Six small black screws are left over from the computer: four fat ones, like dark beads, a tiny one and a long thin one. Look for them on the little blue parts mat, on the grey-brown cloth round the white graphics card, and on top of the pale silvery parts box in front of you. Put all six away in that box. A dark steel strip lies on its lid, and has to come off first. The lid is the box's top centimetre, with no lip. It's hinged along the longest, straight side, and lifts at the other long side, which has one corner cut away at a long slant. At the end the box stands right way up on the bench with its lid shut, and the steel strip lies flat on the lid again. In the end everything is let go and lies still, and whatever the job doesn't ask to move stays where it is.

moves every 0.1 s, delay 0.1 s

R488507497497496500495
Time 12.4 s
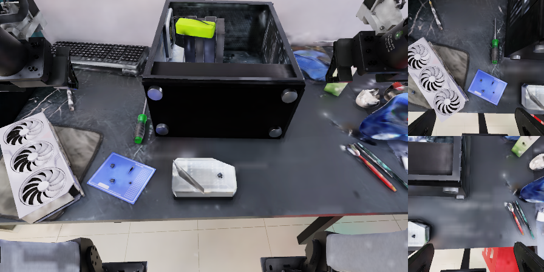C550 R573562336502588547600496504092 L433569333502589546600494507092

R475514494495492500495
R466519491493489500490
R463518488494489499492
R464516487495489498500
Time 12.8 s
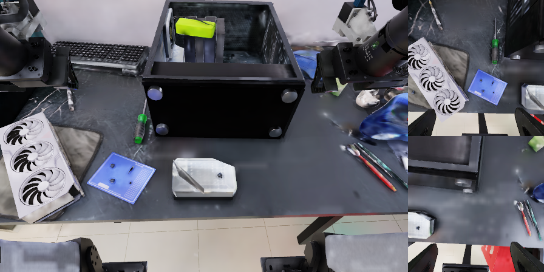C550 R563569335495592539599498516081 L433569333502589546600494507092

R464515487495490498492
R466515488495490498492
R466516488495491498500
R466517488495490498492
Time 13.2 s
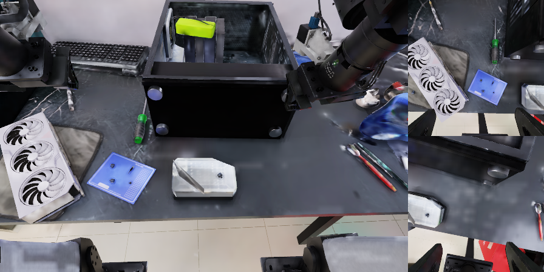C550 R550575331492595530595498531074 L433569333502589546600494507092

R465517489495490497492
R465518491495490497500
R465519493494491497492
R465521494494491497492
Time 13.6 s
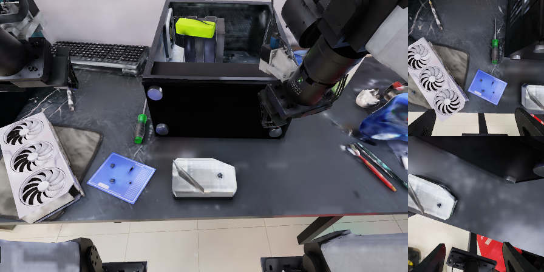C550 R538582327491597521590499544062 L433569333502589546600494507092

R464521493494490497500
R464521493494490496492
R464521492494490496492
R464521493495490496500
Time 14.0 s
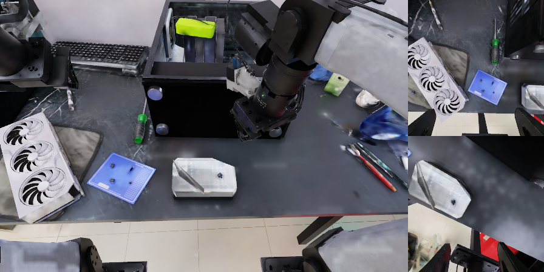C550 R525589325493599511583500556052 L433569333502589546600494507092

R464520492495490496492
R463520492495489495492
R462520493495489495500
R461519496497489497493
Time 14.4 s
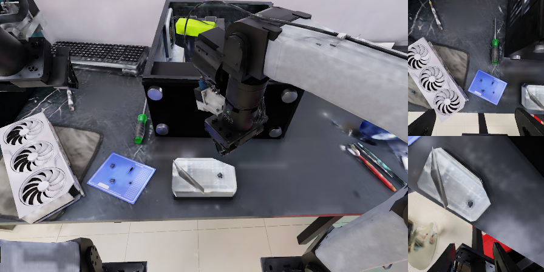C550 R514598321499600500575500567044 L433569333502589546600494507092

R460516499499490498493
R459514500499490499500
R463517504500493500500
R469518508501496502500
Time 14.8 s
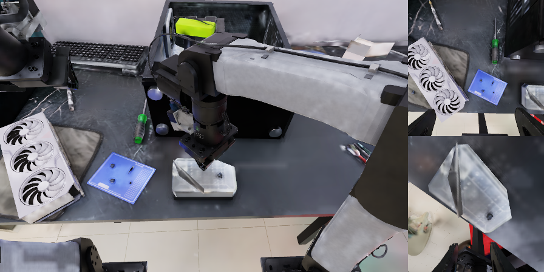C550 R503607319505600496567500575038 L433569333502589546600494507092

R476516508502498502500
R480513507502498502500
R484510504
R487509504
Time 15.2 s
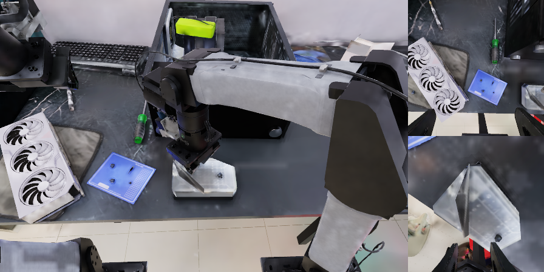C550 R497613322504600496565500576038 L433569333502589546600494507092

R489509503
R490509502
R492509501
R493510501
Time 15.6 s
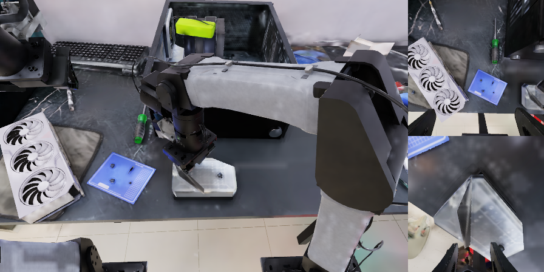C550 R495615323503600497565500576038 L433569333502589546600494507092

R493510501
R494511500
R495508499
R496505498
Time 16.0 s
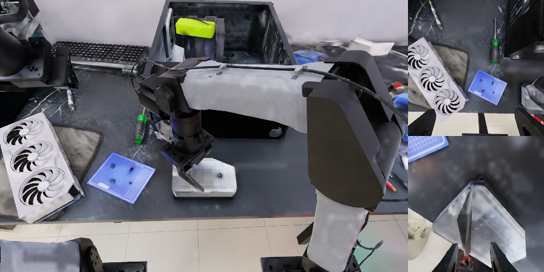C550 R494617324503600497565500576038 L433569333502589546600494507092

R496503498
R496503498
R496503498
R497503499
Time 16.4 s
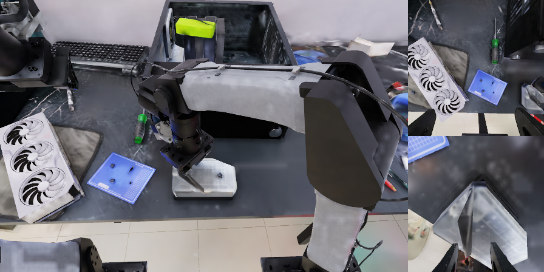C550 R494618323503600497565500576038 L433569333502589546600494507092

R499502500
hold
hold
hold
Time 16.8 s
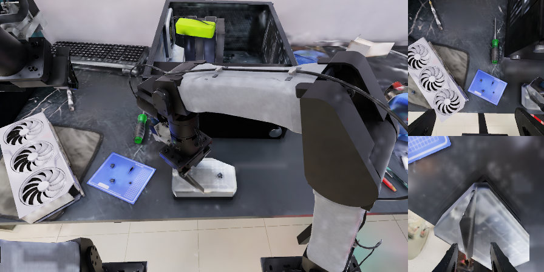C550 R493618323503600497565500576038 L433569333502589546600494507092

R499502499
R498505497
R498505496
R498506496499501500500
R498506497
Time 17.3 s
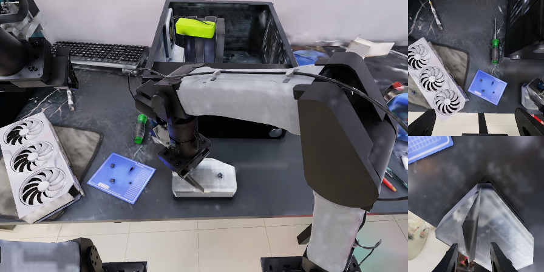C550 R493620322503600497565500576038 L433569333502589546600494507092

R498506497500502500500
R499506497
R499507498
R500506499
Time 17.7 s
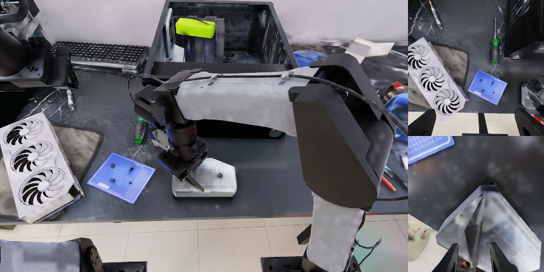C550 R492622322503600498566500575038 L433569333502589546600494507092

R500506500
R500505500
R500506500
R501506499
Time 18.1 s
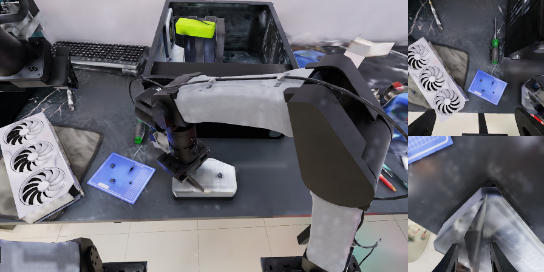C550 R492624322503600498566500575038 L433569333502589546600494507092

R501507499
R500500500
hold
R500499500
hold
R500499500500500500462
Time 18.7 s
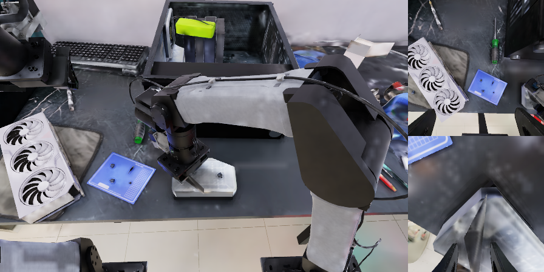C550 R492624322503600498566500575038 L433569333502589546600494507092

R499499500500500500462
R499499500500500500483
R499499500500500500483
R499499500500500500483
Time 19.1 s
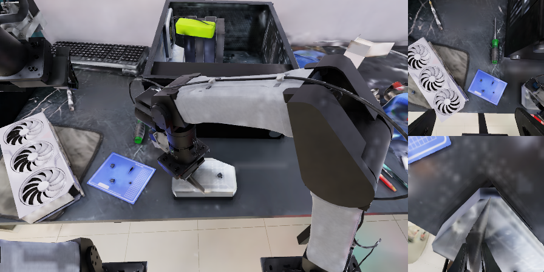C550 R492624322503600499566499575017 L433569333502589546600494507092

R499494500
R499489500
R498477501
R495466504501500503490
R492470507503500504490
R492479507503500505490
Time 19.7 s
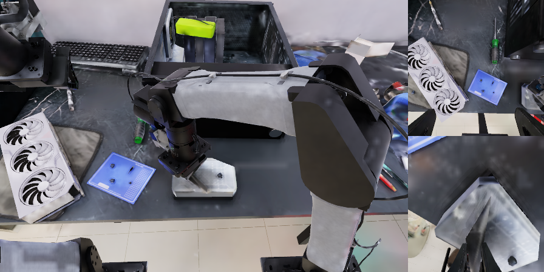C550 R493619321506600496566499575017 L433569333502589546600494507092

R494486505503500504490
R495487504503500504490
R495487504503500504490
R495487504502500504490
R495487504502500504490
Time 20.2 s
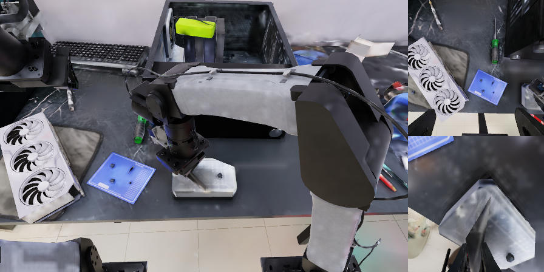C550 R492618322505600497566499575017 L433569333502589546600494507092

R497489503502500503490
R499492501
R500494501
R500497501
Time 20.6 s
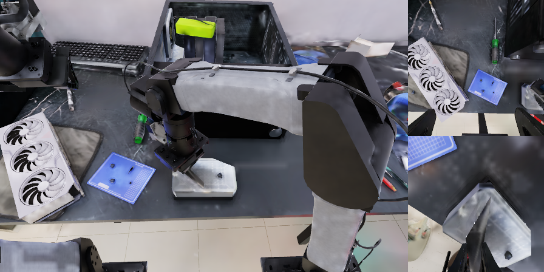C550 R491615322503600499566499575017 L433569333502589546600494507092

hold
hold
hold
R515500501 L513507498498501500500
R530500502 L526513496496501500500
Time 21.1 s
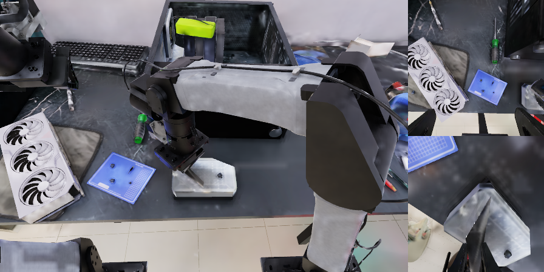C550 R491615322502600499566499575017 L433570333503589545600494506092

R529502500 L521510496
R535506501 L521508495498498501491
R539511500498498497490 L525510494498497501491
R549512499497498497490 L533514493497498501495
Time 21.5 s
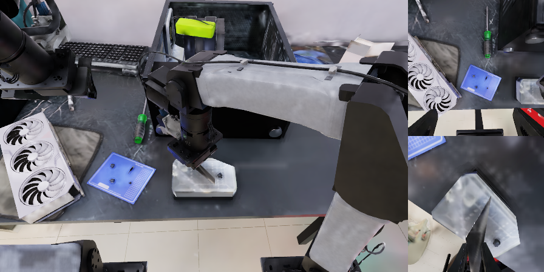C550 R502613323501600499568500574017 L444576331505592539600494502084

R535510500498498498490 L521509495499496501500
R534509499498497498490 L520509496499495501494
R538511498498496498490 L524511495498496501495
R548511498497497497490 L532514494497497501500
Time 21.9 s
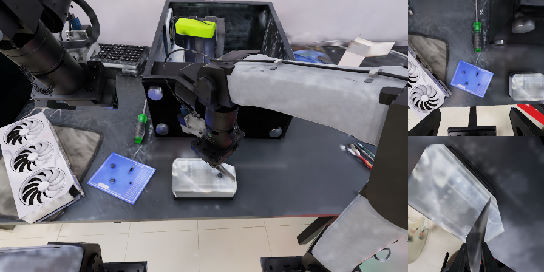C550 R513613324501600499568500573017 L454581329506594534600494500078

R535510498498497498490 L521510496498496501500
R534510497498496498490 L521511497498495501494
R539512496497496497490 L525515498497496501494
R547511498497497497490 L533520497495497501500
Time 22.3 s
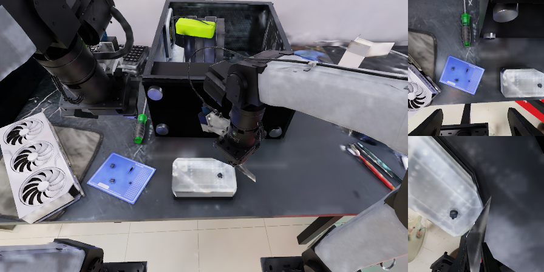C550 R525612325501600500568500573017 L463584327506595531600494499073

R534510497497496498490 L522515498496496501500
R534511495496495498490 L522514498497496501494
R539512494496495497490 L526515498497496501494
R547512494496496497490 L533519497496498502500
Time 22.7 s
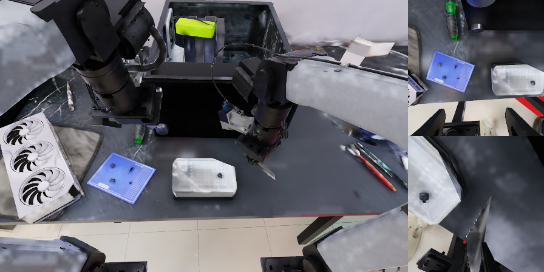C550 R536612326500600501569499572017 L473589325506597525600494498068

R534511494496495498490 L523515498496497502500
R533512494495495498490 L523515498497496502494
R537515493495495498490 L528515498497497501494
R544516493495496498490 L535519497496498501500
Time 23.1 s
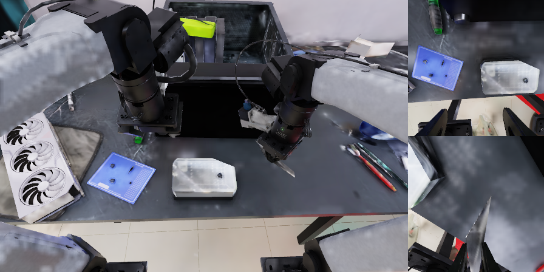C550 R548612328501600501569498572017 L482595324505598520600495498062

R531514491495495498490 L524514498497497501500
R522522492495494499490 L525512498497497500494
R520532492495495499490 L531512498497498500494
R523540491495496499490 L539516497496499500500
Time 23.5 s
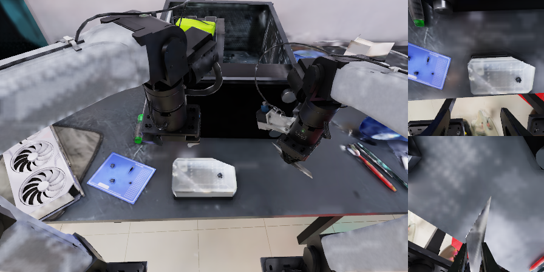C550 R557615328501600502568498573017 L491602322502599513600498498057

R516533489494496499490 L531509500
R509536487493496499490 L532505500499498497494
R506542489493497499490 L537505500499499496494
R507549487492499499490 L545511499497500496500
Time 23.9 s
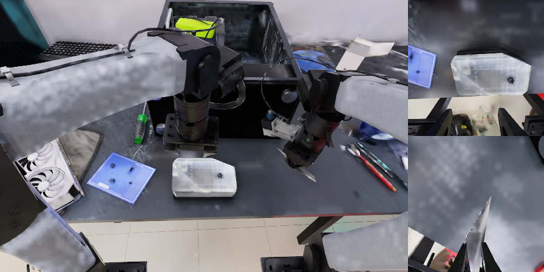C550 R560623329501600505567495575017 L500607320501600509600500497051

R506539484491499500490 L533508499497499497500
R505532484491499500490 L529510499498498497500
R503528487493499500490 L527511500499498497500
R502529486493499500490 L528514500499499497500
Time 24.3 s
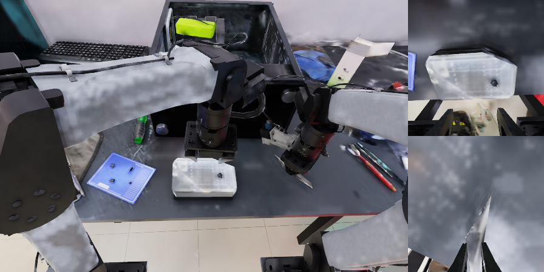C550 R561630330501600504566496575017 L508613319500600505600500496051

R502527484492499500490 L523512499
R502522484492499500490 L517510500
R502518485493499500490 L512509501
R502516485493500500490 L507511500
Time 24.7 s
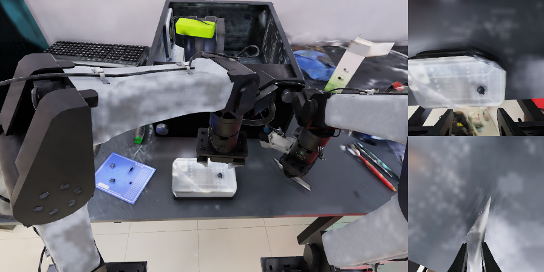C550 R561633329501600503566497575017 L513617320503600505600497497051

R502516486493500500490 L503513497
R502516486494500500490 L502514496
R502516486494500500490 L502514496
R502512488494500500490 L502514496
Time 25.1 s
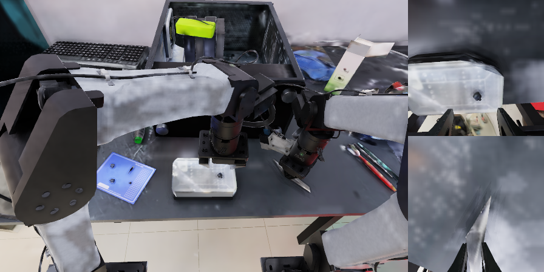C550 R562635327501600500566499575017 L513620320503600506600497497051

R501506494497499500490 L502513496
R501503498 L503510496
R500502498 L502507496
L503505497
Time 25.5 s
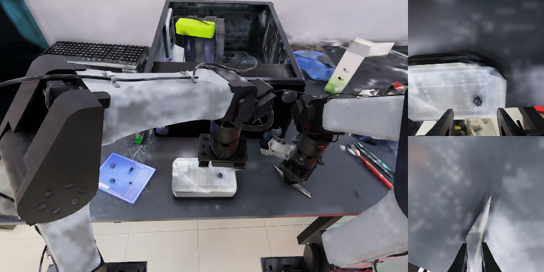C550 R562637326501600497566501575017 L513622320503600505600497497051

L503504497
L503504497
L503504497
L503504497
L502502498
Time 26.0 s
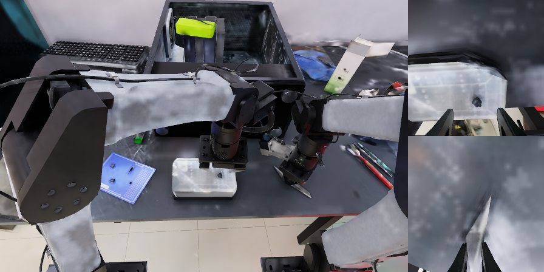C550 R562637326501600497566501575017 L514623319503600505600498497051

hold
hold
hold
L499502500499494500495
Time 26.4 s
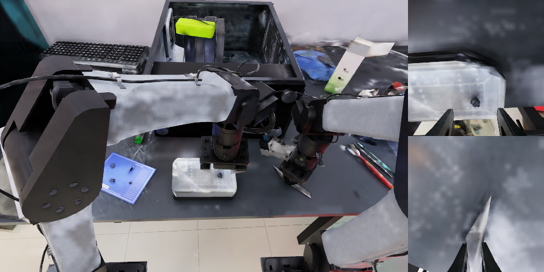C550 R562637326501600497566501575017 L514623319503600504600497497051

L499504499499487500495
L499505499499482500500
L499505499500479500500
L500507499500479500500
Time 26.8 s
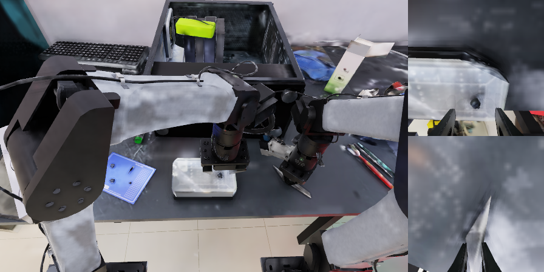C550 R562637326501600497566501575017 L514624319502600504599498511047

L499508499500480500500
L499507499500485501500
L498507499500491501500
L499507500501495500500
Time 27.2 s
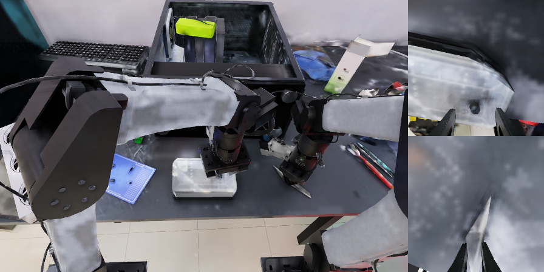C550 R562637326501600497566501575017 L515627319501600504596498527047

L498508501
L498506500
L498503500
L498502501
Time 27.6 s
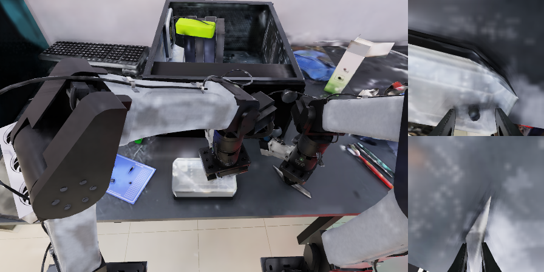C550 R562637326501600497566501575017 L515628319502600504596497529047

L498502500
L498502500
L498502501
L498502501
L498502500
L498502500
R500499500500500500506 L501495503502500499495
L505488506503500497495
R500500500500501500525 L504489506503500498492
R500500500500500500524 L504489505503500498492
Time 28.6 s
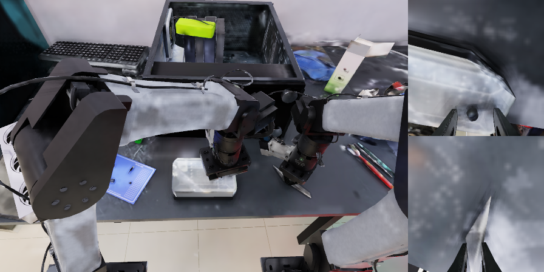C550 R562637326501600497566501575028 L515628319502600505596496529039

R500499500500500500513 L504489505503500498492
L504489505503500498492
L504489505503500498492
L504489506503500498492
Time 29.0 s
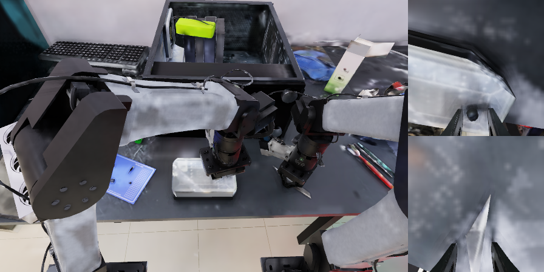C550 R562637326501600497566501575041 L515628319502600505596496529027

L504489505503500498492
L504489505503500498492
L503491504502500498492
L501493503502500498492
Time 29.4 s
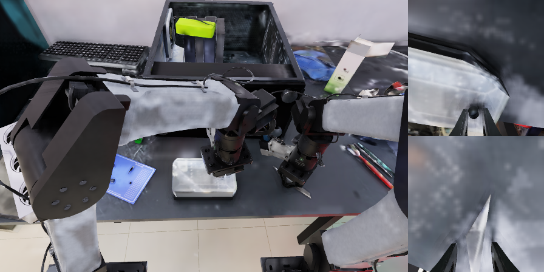C550 R562637326501600497566501575041 L516627320504600507595495529015

L500495502501500499493
L500496501501500499495
L500498501500500500495
L499499500500500500495
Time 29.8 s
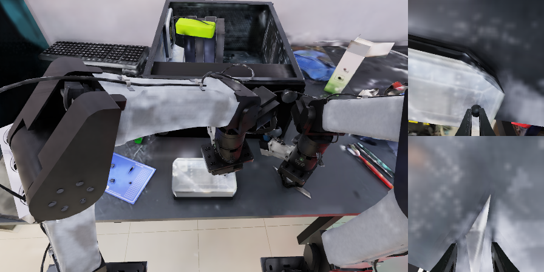C550 R562637326501600497566501575041 L517626321505600508595493529010

L500500500500500500495
L499500500500500500506
hold
R499482508503500500500 L501489501501500499500
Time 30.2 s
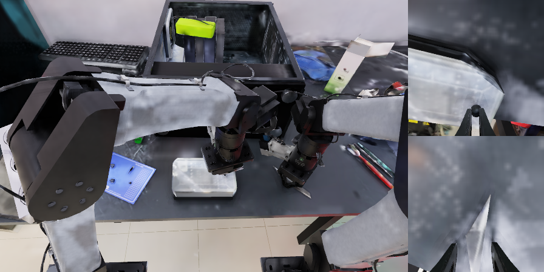C550 R562637326501600497566501575041 L517625321505600508595493529010

R497464515507499499500 L503477503502500497500
R494452517509497500500 L501467503502500497500
R492449516510495500500 L499462503502501497500
R482456506506489500514 L483477504500503499500
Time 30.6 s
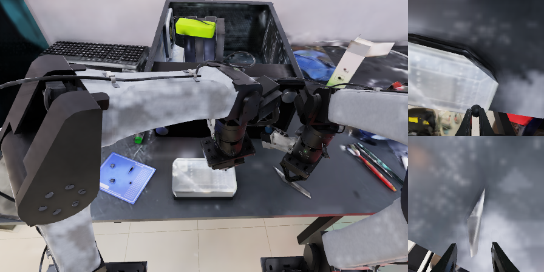C550 R561626327502600499565499576041 L516616320506599509595492529010

R474461501504483501514 L471492506498505500500
R479472503504485501507 L470503505497505502500
R479476504505485502511 L464512501494506504500
R477477501504485502511 L460517498493508504500
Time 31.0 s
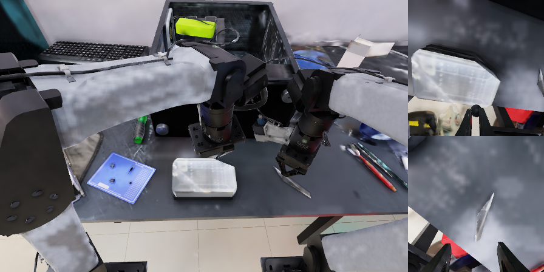C550 R555618325502600500553499585059 L509612323508599511596490526010

R474476500503484503505 L457516498493508503500
R471478502504483503509 L456514498492509502500
R467481502504483504509 L457514498492510502500
R467483500503483504505 L460515497492510502500
